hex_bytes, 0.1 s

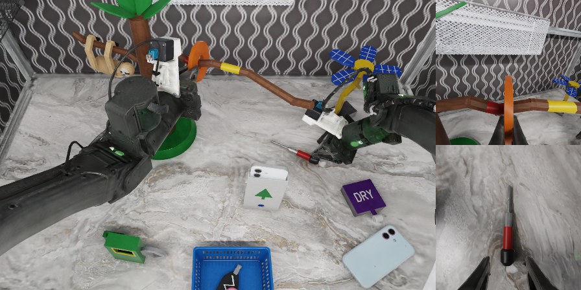R 247 652 447, -48 83 27, 50 0 87, 41. L -45 430 467, 39 4 92, 92 -13 -38, 8. Camera 714, 1 82 57, 100 -1 0

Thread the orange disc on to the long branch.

8008008008008008009288037CB7FF81A8038A3FFF
